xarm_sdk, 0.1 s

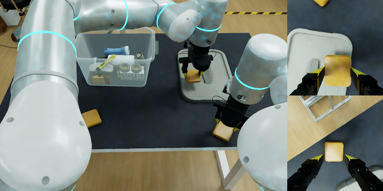R 539 -285 48, 0 0 -100, 55 83 0, 54. L 794 -193 62, -1 0 -100, -12 99 0, 62. Camera 53 44 795, 65 -2 -76, -2 -100 1
right.set_servo_cartesian([538.6, -284.9, 47.8, 180.0, 0.1, 146.6])
right.set_gripper_position(562)
left.set_servo_cartesian([794.3, -192.8, 61.7, 179.8, -0.3, -173.3])
left.set_gripper_position(640)

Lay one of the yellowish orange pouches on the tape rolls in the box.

right.set_servo_cartesian([538.7, -284.9, 47.8, 180.0, 0.0, 146.6])
right.set_gripper_position(558)
left.set_servo_cartesian([815.2, -154.6, 127.4, 180.2, -0.4, -163.4])
left.set_gripper_position(221)
